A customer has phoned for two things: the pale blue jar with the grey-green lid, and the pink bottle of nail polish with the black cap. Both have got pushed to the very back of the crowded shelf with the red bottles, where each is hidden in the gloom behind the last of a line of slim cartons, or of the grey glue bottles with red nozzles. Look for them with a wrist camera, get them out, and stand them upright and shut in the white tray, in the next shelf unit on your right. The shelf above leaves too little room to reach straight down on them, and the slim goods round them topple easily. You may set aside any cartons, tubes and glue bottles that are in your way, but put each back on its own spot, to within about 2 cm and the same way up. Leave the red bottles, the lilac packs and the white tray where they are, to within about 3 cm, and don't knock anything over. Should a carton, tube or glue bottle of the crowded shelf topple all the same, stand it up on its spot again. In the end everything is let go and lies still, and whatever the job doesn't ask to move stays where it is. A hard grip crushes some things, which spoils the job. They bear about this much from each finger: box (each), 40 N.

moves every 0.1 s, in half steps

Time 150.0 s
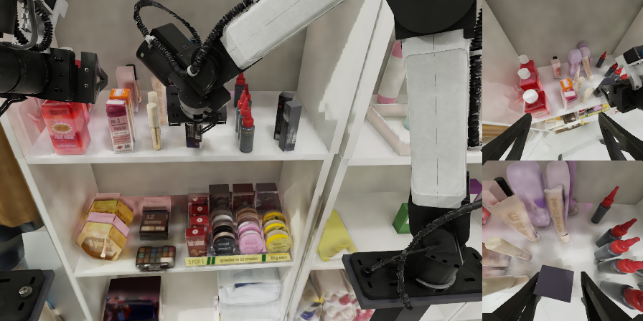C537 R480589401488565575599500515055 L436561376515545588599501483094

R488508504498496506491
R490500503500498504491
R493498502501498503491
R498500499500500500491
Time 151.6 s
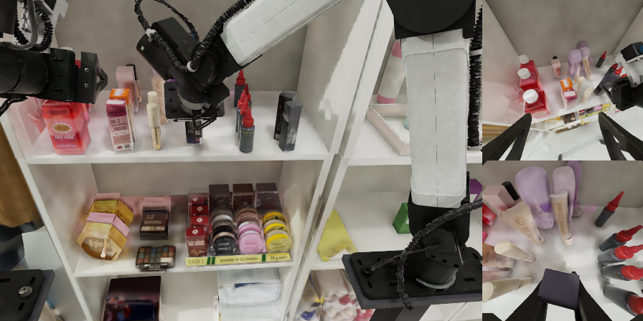C537 R478587402485564575598501518030 L436561376515545588599501483094

R515456512509502504500
R512458509509504505500
R512458507510504506500
R512458507510504506500
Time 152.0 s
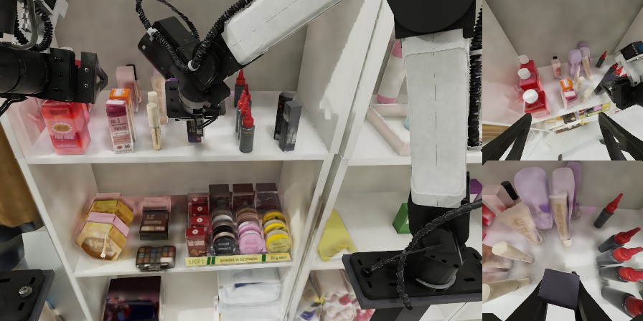C537 R479586403485564576598500519030 L436561376515545588599501483094

R512458507510504506500
R510462506509504505500
R510478506507504505500
R507496503
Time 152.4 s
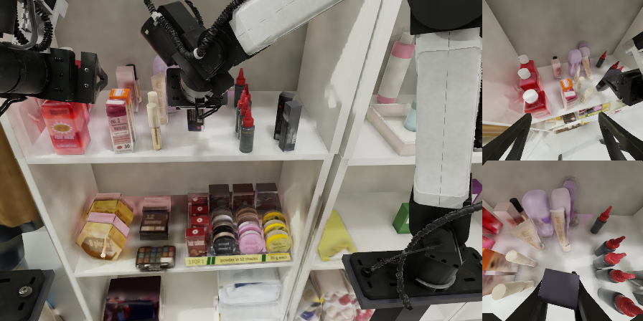C537 R480580404484560578598503518030 L436561376515545588599501483094

R506508500
R503506499
hold
hold
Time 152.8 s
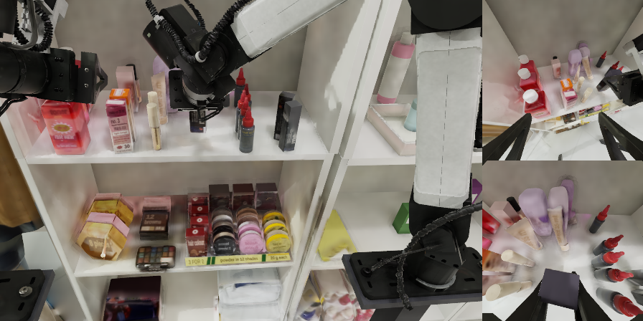C537 R480581404485560579599502517030 L436561376515545588599501483094

hold
hold
hold
R506482517510500502500
R513462533523500502500
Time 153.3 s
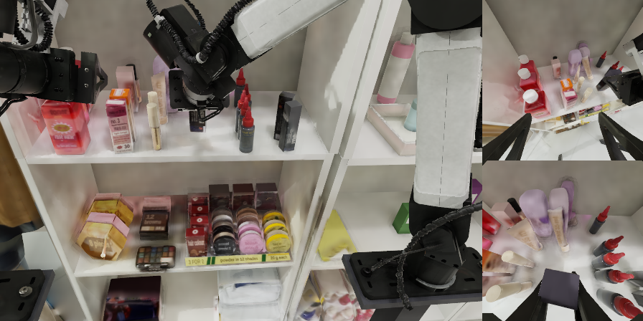C537 R481581404485559580598502517030 L436561376515545588599501483094

R518434554536500507500
R517404568549498512500
R513396571551494517500
R511398571551490517500
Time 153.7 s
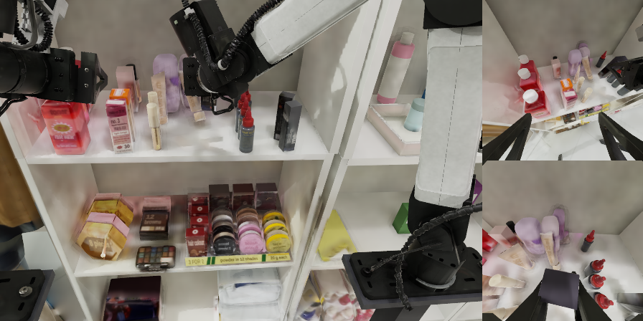C537 R486573414484542589598501518030 L436561376515545588599501483094

R524418567543492512500
R533434564535492509500
R521446547525490507500
R526458538516490508500
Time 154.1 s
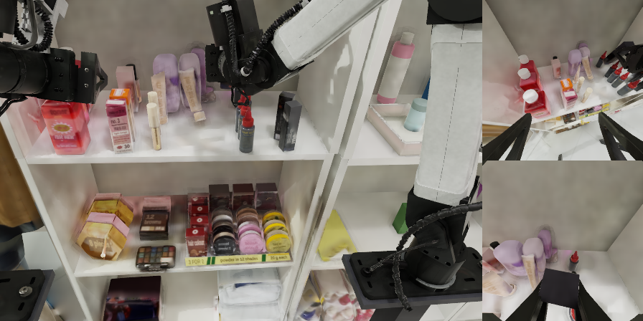C537 R496567424487529595599499514030 L436561376515545588599501483094

R531468531510490508500
R520476521508488507500
R528494515497490507500
R530512505491490507500
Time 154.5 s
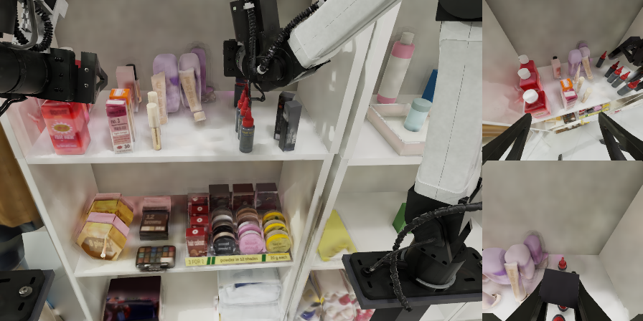C537 R504566428489528595599499512030 L436561376515545588599501483094

R525516501487488506500
R530532516479490505500
R528546528469488503500
R517548524467488502500
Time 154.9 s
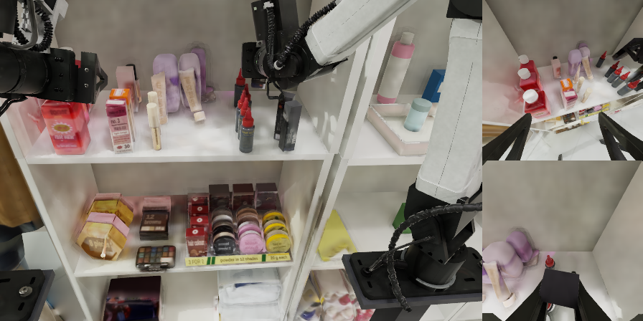C537 R512569431490533594599500511030 L436561376515545588599501483094

R513554528465490502500
R503556536464490503500
R504564540463490503500
R508574541459492501500
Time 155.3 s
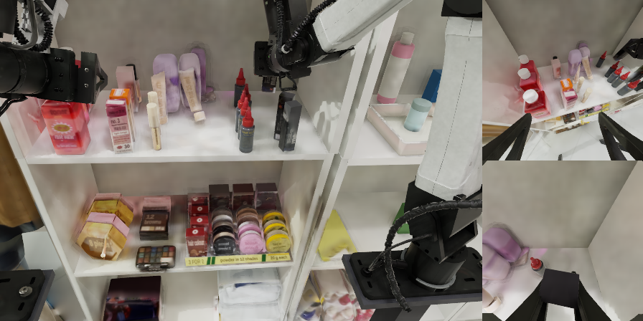C537 R520575438492546589600500509030 L436561376515545588599501483094

R505574538459492501500
R492564531463490503500
R486556527466488504500
R486554520471490504500
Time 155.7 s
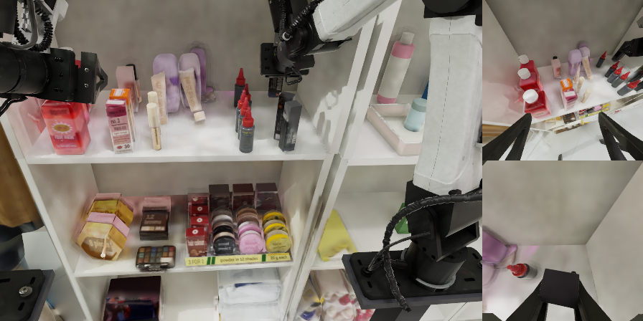C537 R523580444493556582600500508030 L436561376515545588599501483094

R489554517473492503500
R488550515478492502500
R485544516481492504500
R480530514490492505500
